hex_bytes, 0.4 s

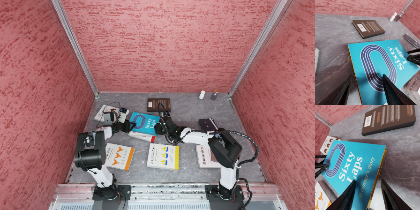R 19 853 507, -41 68 61, 90 41 15, 53. L -171 852 537, 60 56 57, 80 -32 -51, 66. Camera 925, 1 77 63, 100 -1 0

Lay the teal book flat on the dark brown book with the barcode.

82366E7EE9808418106DD79996F84266B7C47EB447
